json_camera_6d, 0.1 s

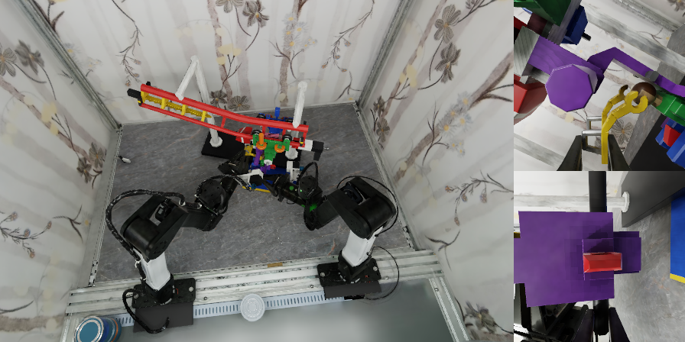R 25 27 950, -83 -41 38, 12 53 84, 14. L -42 -52 904, 46 -83 31, 45 52 72, 23. Camera 961, -2 -51 -86
{"right": {"position": [0.025, 0.027, 0.950], "rotation": [0.548, -0.740, 0.390, 0.121, 0.532, 0.838], "gripper": 0.014}, "left": {"position": [-0.042, -0.052, 0.904], "rotation": [0.763, 0.195, -0.616, 0.453, 0.520, 0.725], "gripper": 0.023}}

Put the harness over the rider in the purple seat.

{"right": {"position": [0.025, 0.027, 0.950], "rotation": [0.547, -0.741, 0.389, 0.123, 0.531, 0.838], "gripper": 0.000}, "left": {"position": [-0.038, -0.053, 0.901], "rotation": [0.764, 0.199, -0.613, 0.457, 0.503, 0.733], "gripper": 0.010}}
